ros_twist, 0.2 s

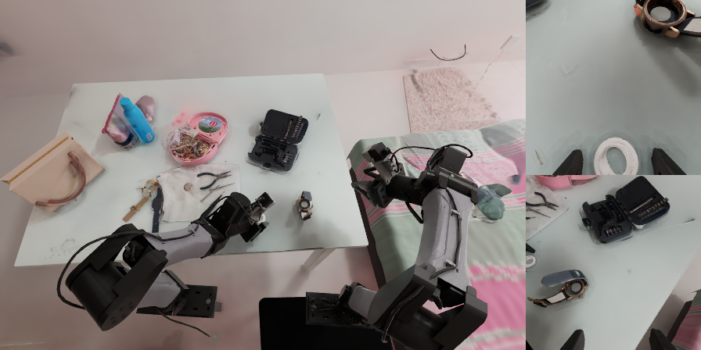R 308 -249 192, 51 56 -65, 73 -68 0, 54. L 245 18 15, 44 -53 -73, -77 -64 -1, 56. Camera -25 -6 827, 46 3 -89, 6 -100 0

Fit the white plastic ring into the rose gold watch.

right_twist: {linear: {x: 0.000, y: 0.000, z: 0.000}, angular: {x: 0.00, y: 0.00, z: 0.00}}
right_gripper: {position: 0.055}
left_twist: {linear: {x: 0.000, y: 0.000, z: 0.000}, angular: {x: 0.00, y: 0.00, z: 0.00}}
left_gripper: {position: 0.050}
